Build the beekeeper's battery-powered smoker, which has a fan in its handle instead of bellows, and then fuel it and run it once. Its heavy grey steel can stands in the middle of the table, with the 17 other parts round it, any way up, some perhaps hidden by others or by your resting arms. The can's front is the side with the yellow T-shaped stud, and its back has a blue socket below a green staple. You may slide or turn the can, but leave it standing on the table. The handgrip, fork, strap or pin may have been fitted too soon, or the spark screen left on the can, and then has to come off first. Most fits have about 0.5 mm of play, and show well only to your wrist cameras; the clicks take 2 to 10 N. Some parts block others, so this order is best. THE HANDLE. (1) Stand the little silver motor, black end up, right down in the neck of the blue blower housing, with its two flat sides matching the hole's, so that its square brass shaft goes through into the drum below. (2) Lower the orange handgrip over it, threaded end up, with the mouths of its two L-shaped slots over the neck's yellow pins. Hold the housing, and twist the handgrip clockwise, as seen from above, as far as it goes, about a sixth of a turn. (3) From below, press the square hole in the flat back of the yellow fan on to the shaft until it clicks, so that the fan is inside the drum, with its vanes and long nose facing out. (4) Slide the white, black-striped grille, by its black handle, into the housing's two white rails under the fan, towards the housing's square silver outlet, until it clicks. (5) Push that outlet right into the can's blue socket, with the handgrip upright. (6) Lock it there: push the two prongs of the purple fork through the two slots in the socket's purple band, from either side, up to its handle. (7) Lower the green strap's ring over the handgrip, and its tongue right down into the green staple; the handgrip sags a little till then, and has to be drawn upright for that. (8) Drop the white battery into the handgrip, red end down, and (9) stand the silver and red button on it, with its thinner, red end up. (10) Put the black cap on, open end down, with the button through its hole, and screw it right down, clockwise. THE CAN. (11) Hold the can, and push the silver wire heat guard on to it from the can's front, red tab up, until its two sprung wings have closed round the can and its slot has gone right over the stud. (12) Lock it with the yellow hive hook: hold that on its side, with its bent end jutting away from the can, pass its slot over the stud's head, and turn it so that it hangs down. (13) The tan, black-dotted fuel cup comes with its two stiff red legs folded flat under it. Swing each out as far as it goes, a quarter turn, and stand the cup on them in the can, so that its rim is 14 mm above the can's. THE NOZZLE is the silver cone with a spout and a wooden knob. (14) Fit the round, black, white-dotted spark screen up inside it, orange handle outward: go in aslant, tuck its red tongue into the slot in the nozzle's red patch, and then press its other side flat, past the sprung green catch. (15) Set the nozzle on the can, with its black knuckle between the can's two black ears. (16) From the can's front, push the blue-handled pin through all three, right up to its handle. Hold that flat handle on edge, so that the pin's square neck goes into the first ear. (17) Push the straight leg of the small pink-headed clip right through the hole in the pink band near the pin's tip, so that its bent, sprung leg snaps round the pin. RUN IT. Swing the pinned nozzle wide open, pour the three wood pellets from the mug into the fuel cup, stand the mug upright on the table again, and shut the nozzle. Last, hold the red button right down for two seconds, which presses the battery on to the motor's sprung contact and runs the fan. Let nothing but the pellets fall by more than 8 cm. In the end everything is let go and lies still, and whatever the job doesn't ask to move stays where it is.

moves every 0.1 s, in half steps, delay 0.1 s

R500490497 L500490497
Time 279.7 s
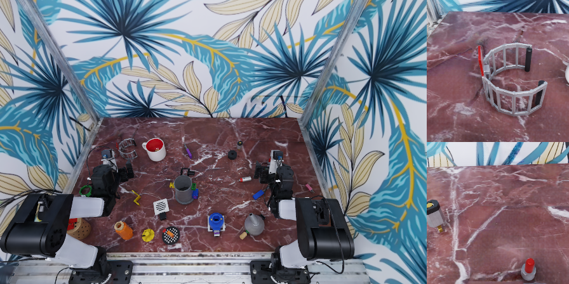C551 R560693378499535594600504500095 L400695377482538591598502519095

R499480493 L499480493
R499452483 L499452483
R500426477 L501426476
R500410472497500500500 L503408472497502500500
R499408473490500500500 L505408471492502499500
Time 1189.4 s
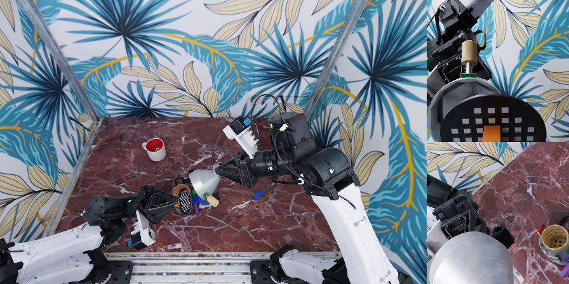C551 R503615321416551518545547576022 L480634308594466498533593481010

L488454510506490485491
L496458514504490486491
L501458514503492487491
L503458513504494489491
L504464515504494489491
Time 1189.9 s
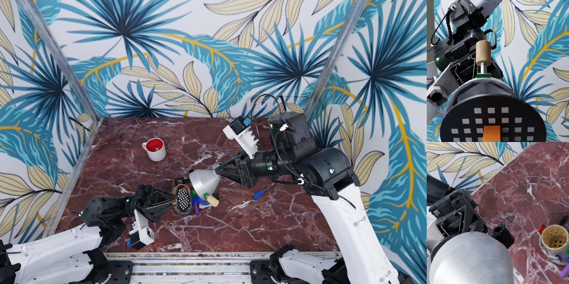C551 R503615321416551518545547576022 L480631309593463500536592484010

L502470512504494492491
L499472508504494492491
L497470505504494492491
L497470505504496492491
L497470505504496492491
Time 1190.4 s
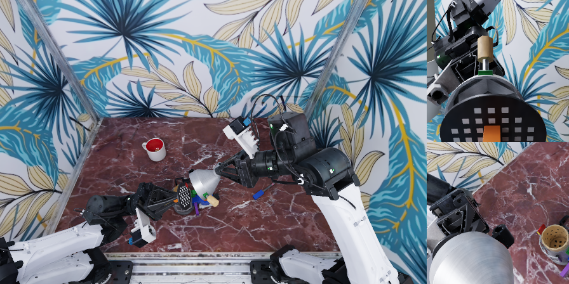C551 R503615321416551518545547576022 L480631310593463500537592484010

L497470505504496492491
L497472505504496492491
L498472504504496492491
L497472505504496492491
L497472505504496492491
L498472504504496492491
L497472505504496492491
L497472505504496492491
L497472505504496492491
L497472505504496492491
L497472505504496492491
L498476504502496493491
L497484503501496494491
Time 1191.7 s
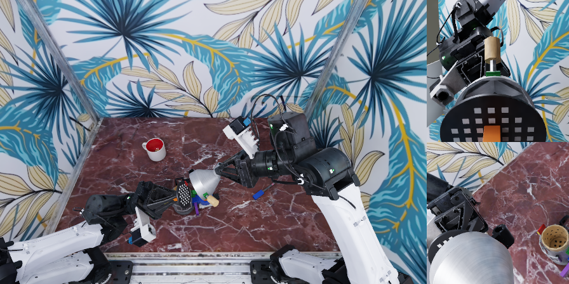C551 R503615321416551518545547576022 L480629310592461501539591485010

L498492501
L499496498
L499496498
L499496498
L499496498
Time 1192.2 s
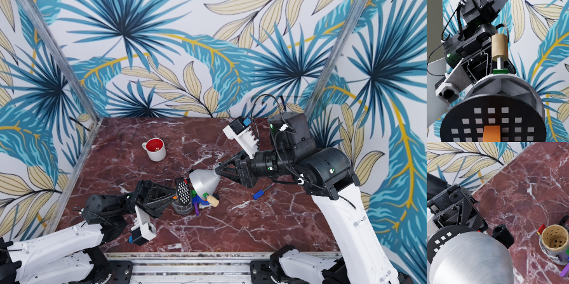C551 R503615321416551518545547576022 L480628311592460502540591486010

L500496497
L499496498
hold
hold
hold
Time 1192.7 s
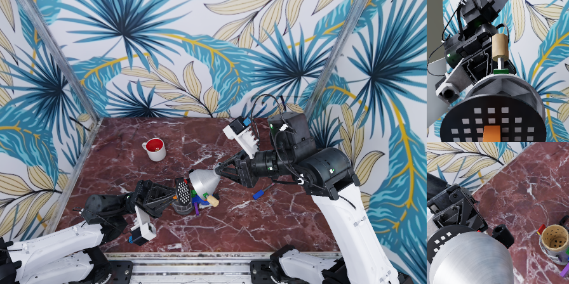C551 R503615321416551518545547576022 L480628311591460502540590486010

hold
hold
hold
hold
hold
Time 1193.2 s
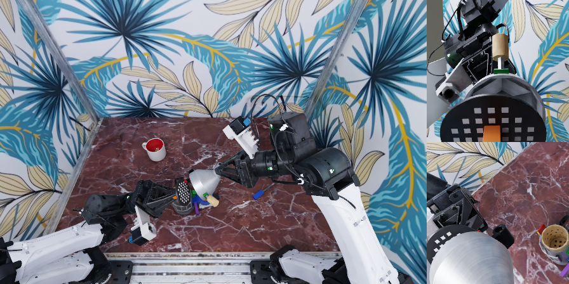C551 R503615321416551518545547576022 L480627311591460502540590486010

hold
hold
hold
hold
hold
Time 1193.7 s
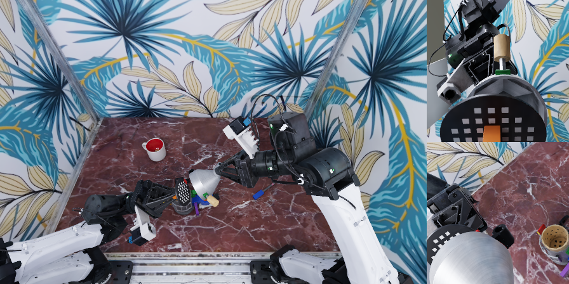C551 R503615321416551518545547576022 L480627311591459502541590486010

hold
hold
hold
hold
hold
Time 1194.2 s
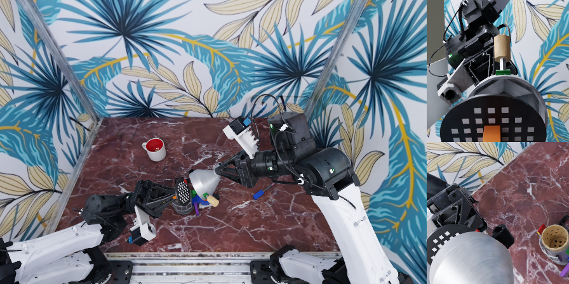C551 R503615321416551518545547576022 L480627311591459502541590486010

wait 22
L504504499
L507506499498502501491
L508508501
L511512504498502504491
L513510507
L515506506
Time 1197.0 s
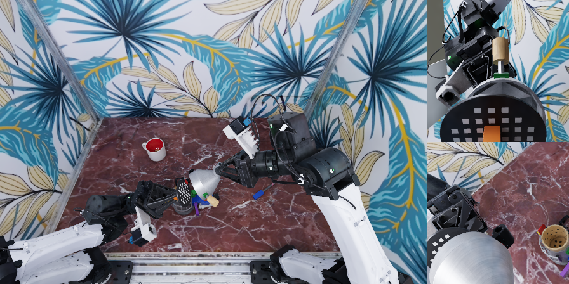C551 R503615321416551518545547576022 L480627310591459501541590485010

L516506507
L518506509
L513508510
L509508508
L508510507
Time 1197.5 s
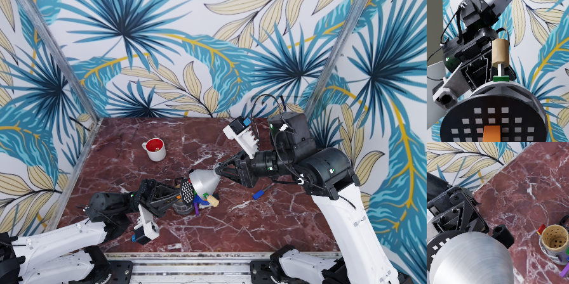C551 R503615321416551518545547576022 L483626311591459500540590485010

L508510507
L508512507
L505512506
L505512506
L505510506
L505512506
L505512506
L505512506
L505512506
L505512506
L505510506
L504508505
L503506503
L503504503
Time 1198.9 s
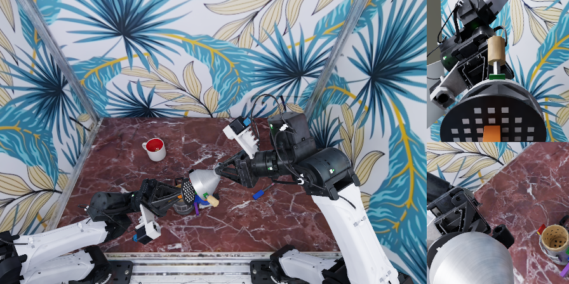C551 R503615321416551518545547576022 L483627311592460501540591485010

L503504503
L501504502
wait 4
L504500502
L508498504
L511496504
L512494506
L512494506
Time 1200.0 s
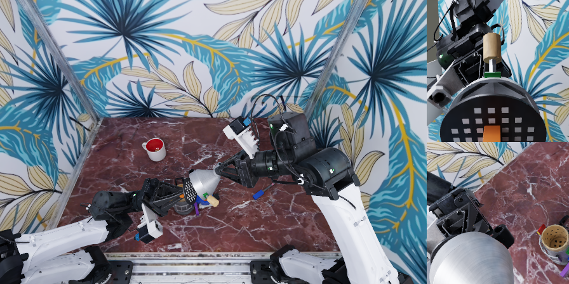C551 R503615321416551518545547576022 L484628312592461501539591485010

L512492506
L513492503
L513492503
L510494502
L507498502
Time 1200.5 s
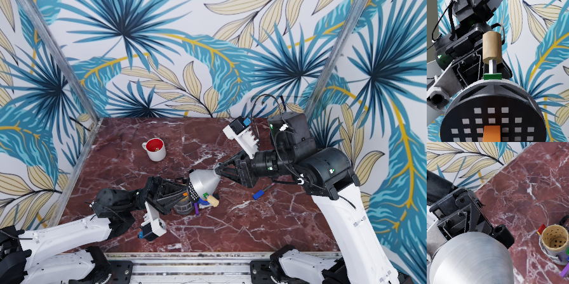C551 R503615321416551518545547576022 L487627313592461501539591485010

hold
hold
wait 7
L500498500
L503496500
L504496502
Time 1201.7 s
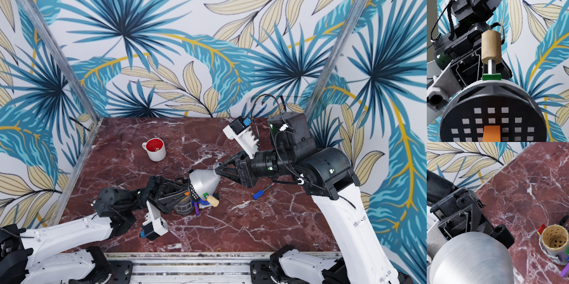C551 R503615321416551518545547576022 L487626313592461501539591485010

L505498503
L505500503
L505498503
L507498502
L507498505
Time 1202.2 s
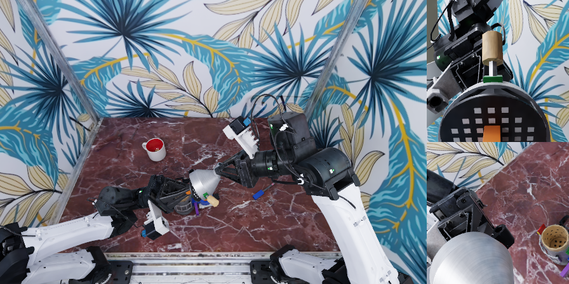C551 R503615321416551518545547576022 L488626313592461501539591485010

L507498505
L507498505
L505498503
L507496502
L504498502
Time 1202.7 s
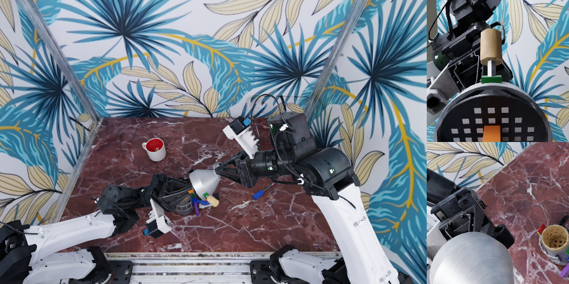C551 R503615321416551518545547576022 L490625314592461501539591485010

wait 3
L501498502
L500498503
L499500506499498498491
L499500506
L498500507
L498500507
L496500508
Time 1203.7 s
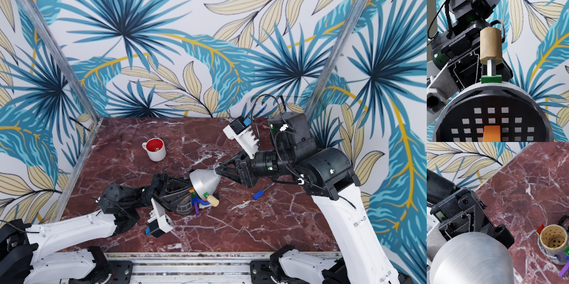C551 R503615321416552519546547576022 L490625314592461501539591485010

L496502511497496500491
L496502508
L498502507
L496502508
L496502508
L496502508
L496502508
L496502508
L496502508
L496502508
L498502507
L498502504
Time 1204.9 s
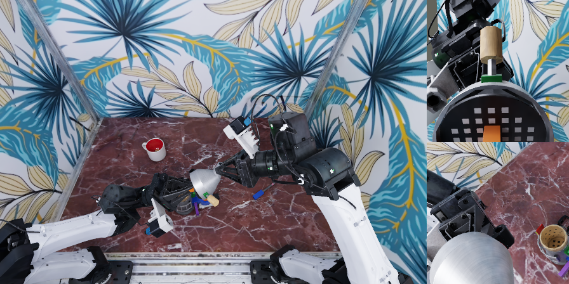C551 R503615321416552519546547576022 L490625315592460502539591485010

L498502504
L498502504
L498502504
L498502504
L498502504
L498502504
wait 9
L502502499498496501491
L502500499498494501491
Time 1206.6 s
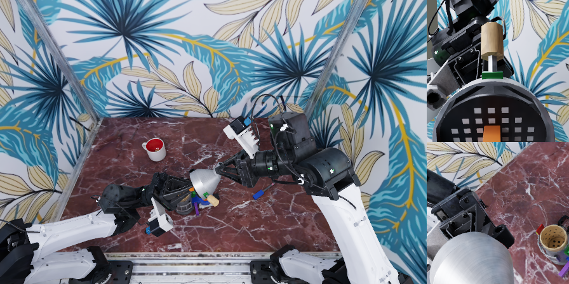C551 R503615321416551519546547576022 L490625315592460502540591484010

L503500500497492503491
L503502500497490503491
R503502497 L504504502496488501491
R503502497 L505504503496488501491
R503502497 L504504505497488500491
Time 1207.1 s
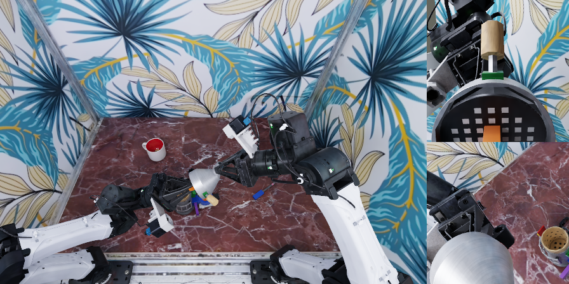C551 R503615321416551518545547576022 L490625315592462507539591484010

R503502497 L504504505497488503491
R503502497 L505504503497488503491
R503502497 L505504503497488503491
L505504503497488503491
L505504503498488501491
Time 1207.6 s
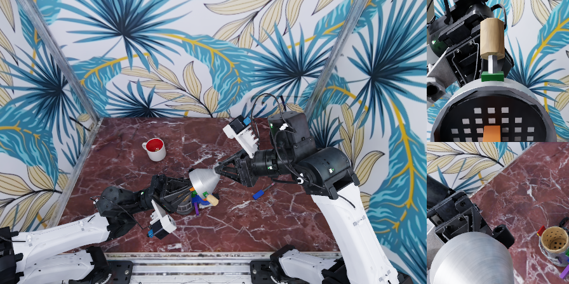C551 R503615322416551518545547576022 L490625315592462512539591484010

L505504503497488503491
L504504502498488501491
L504504502497488503491
L504502502498488501491
L504502502498488501491
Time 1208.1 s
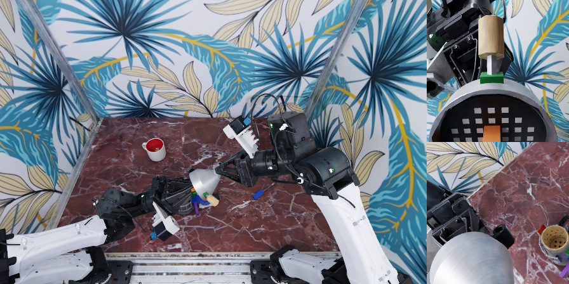C551 R503615321416551518545547576022 L491625315591464518539591483010

L503500503500490500491
L501500502500492500491
L503500500
hold
hold
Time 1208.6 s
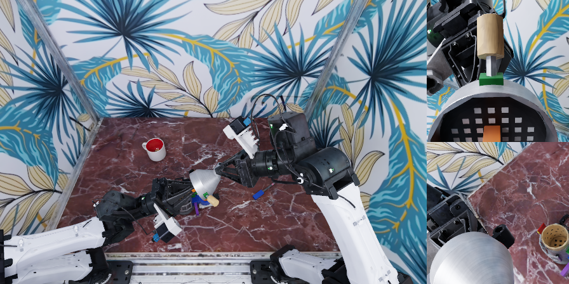C551 R503615321416551518545548576022 L491625315591465522539590483010

hold
hold
hold
hold
hold
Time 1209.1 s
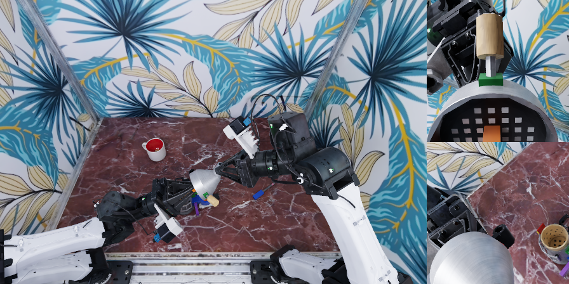C551 R503615321416552518545547576022 L491625315591465523539590484010

hold
hold
L503498500500498500491
L504498499498496501491
L504498499498494501491
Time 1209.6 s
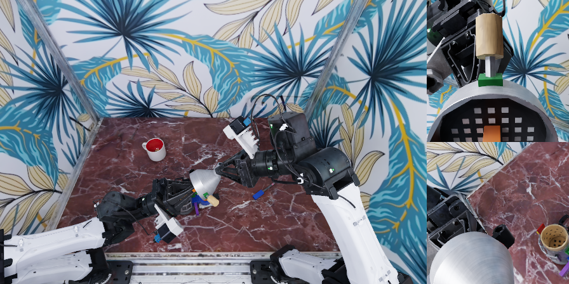C551 R503615321416552518545547576022 L491625315591465523539591484010

L506498501497494503491
L504498502497494503491
L506496501497494503491
L506494501497494503491
L506494501496494501491
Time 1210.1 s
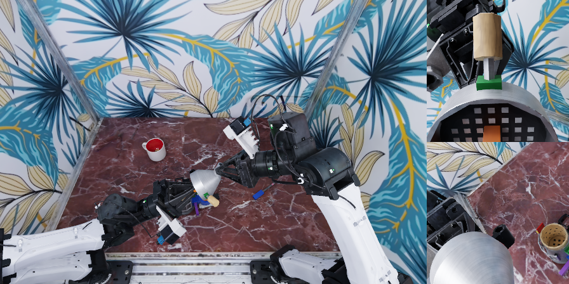C551 R504615321416552518546547576022 L492625315589465528540590485010

L506494501496494501491
L506494501495494504491
L505494503495494504491
L506494501495494504491
L506494501497494503491
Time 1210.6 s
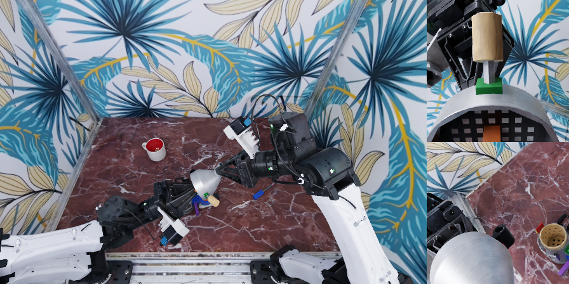C551 R504615321417552518546547576022 L493625315588466533540590485010

L506494501497494503491
L504494502497494503491
L504494499
L506496498497496503491
L506496498
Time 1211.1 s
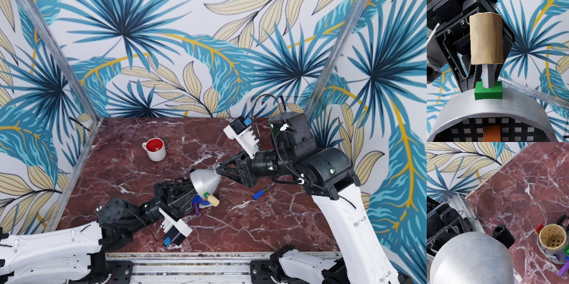C551 R504615321417552519546546576022 L493624315586467538541590485010

L506496498
L506498501
L506498501
L506498501
L506498501
L506498501
L506498501
L506498501
L506498501
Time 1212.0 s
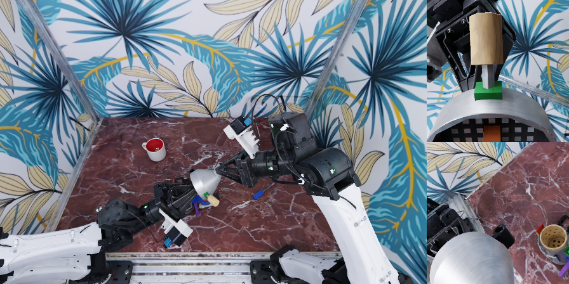C551 R504615321416551519545547576022 L493624315586467539541590486010

L506498501
L506498501
L506498501
L504498502
L504498502
L506498501
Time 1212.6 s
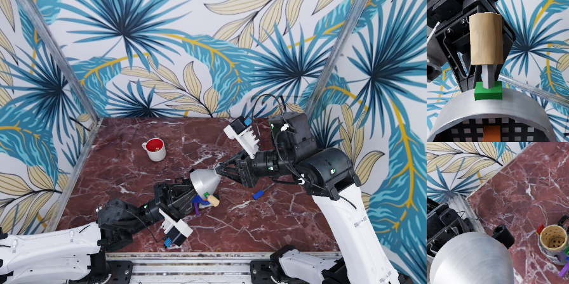C551 R504615321416551519545547576022 L493624315586468539541590486009

L506500501
L506500501
L507498502
L510498502
L513496503
L517496505
R498504501 L515498503
R497506500 L511496504
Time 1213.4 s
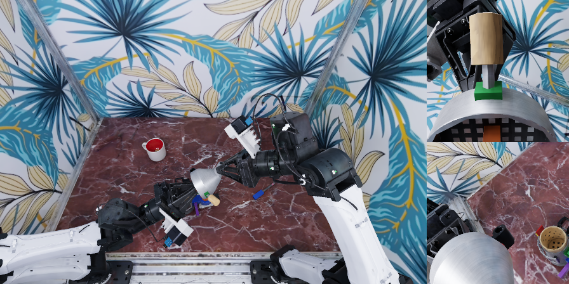C551 R504614321416551519546546576022 L493623315586468539541590486010

R496508501 L508494504
R496508501 L510498502
R496508501 L511498501
R496508501 L510498502
R496508501 L510498502
R496508501 L510498502
R494508499 L510498502
R494508499 L510498502
R494508499 L510498502
R494508499 L510498502
R496510501 L510498502
R494510499 L510498502
R496510498 L510500502
R496510498 L510500502
R494510499 L510500502
R496510498 L510500502
R496510498 L510500502
R496510498 L508500501
R496510498 L507502499
R496510498 L503504497
R496510498 L502506499
R496510498 L499508498
R496510498 L496510495
R497510500 L495510494
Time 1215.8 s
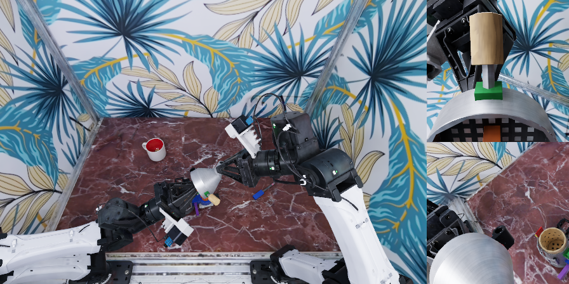C551 R504614321416550520545546576022 L493623315586468540541590486009

R498510501 L494512492
R498510501 L492514493
R500510500 L491514492
R501508502 L491512492
R503508500 L494512492
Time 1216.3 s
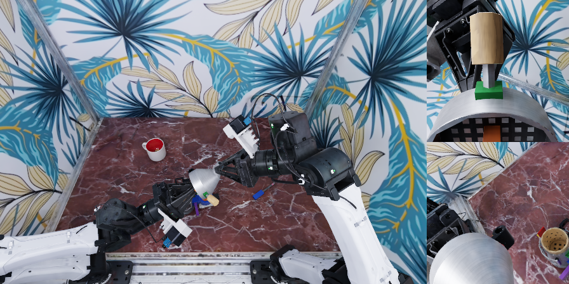C551 R503614321416550518544546577022 L492623315586468540540591486010

R504506502 L495512494
R506506501 L495510494
R506506501 L497510493
R506506501 L497510493
R506506501 L497510493
R506506501 L495510494
R504506502 L495510494
R506504501 L498508494
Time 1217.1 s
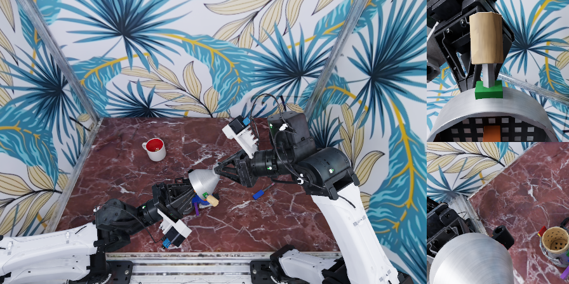C551 R503614321416551518544547577022 L492624315586469540540591486010

R506502501 L498506494
R506502501 L498506494
R506502501 L498506494
R506502501 L498506494
R506500501 L496504495
R506498501 L496502495
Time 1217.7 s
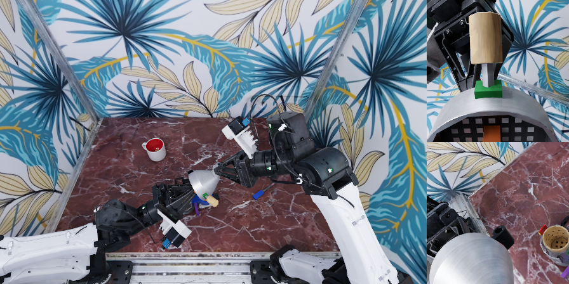C551 R503615321416551517544547576022 L492624314586469540540591485010

R505498503 L497502497
R505496503
R505496503
R505496503
R505496503
R505496503
R505496503
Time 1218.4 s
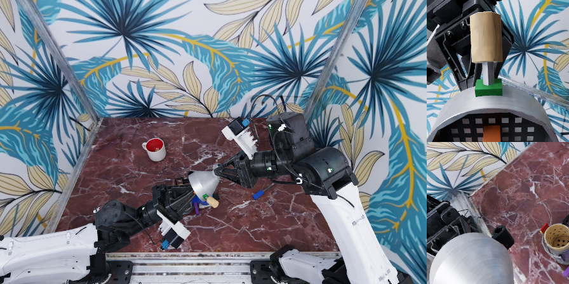C551 R503615321416551516544548576022 L492625314587469539540590485009

R505496506
R505496506
R505496506
R505496506 L503500503
R505496506 L504498505
R504496505 L507498505
R504496505 L509496505
R504496505 L511496507
R505496506 L513494507
R504496505 L515492509
R503494503 L516490507
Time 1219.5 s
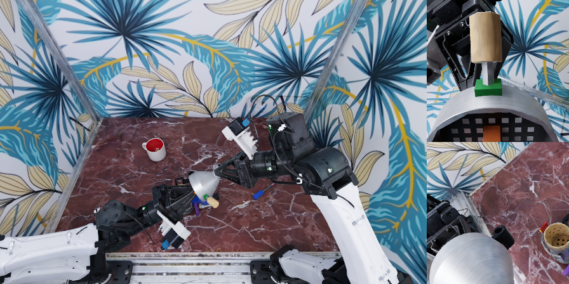C551 R503616321416552516544548576022 L492625314587469539540590485009

R503494503 L516488507
R503492503 L516486507
R501492502 L515484506
R500492500 L514486504
R499492498 L513484503
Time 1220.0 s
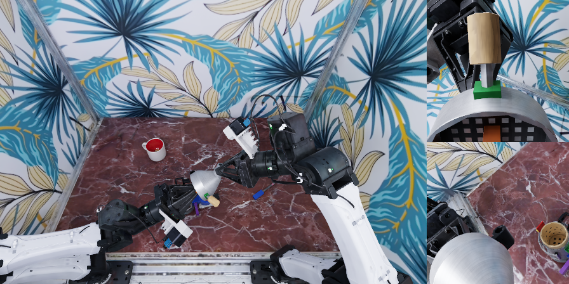C551 R504616321417552518546548575022 L493625315586469539540590484009

R499492498 L513486503
R499492498 L513486503
R499492498 L513486503
R499492498 L513486503
R499492498 L513486503
R497494500 L511488501
R494498499 L508492501
R493502501 L508496501
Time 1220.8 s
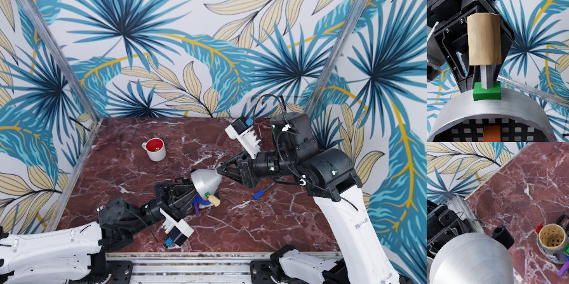C551 R504615321417551520547547575022 L494624315586468539540590485009

R493502501 L508496501
R493502501 L508496501
R493502501 L508496501
R493502501 L508496501
R493502501 L507496502
R493502501 L508496501
R493502501 L508496501
R493502501 L508496501
R493502501 L508496501
R493502501 L508496501
R493502501 L508496501
R493502501 L508496501
R493502501 L508496501
R493502501 L508496501
R493502501 L504496499498502501514
R493502501 L502498499498502501507
R493502501
R498504507 L501492494
R498502507 L501492492
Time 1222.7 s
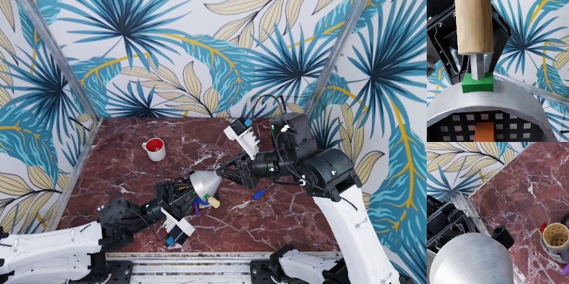C551 R504615320416551518545548575022 L494625316586470540539591485017

R498500507 L501490492
R499500506 L501490492
R499500506 L501490492
R499500506 L501490492
R499500506 L501490492
R499500506 L501490492
R499500506 L501490492
R499500506 L501490492
R499500506 L499490493
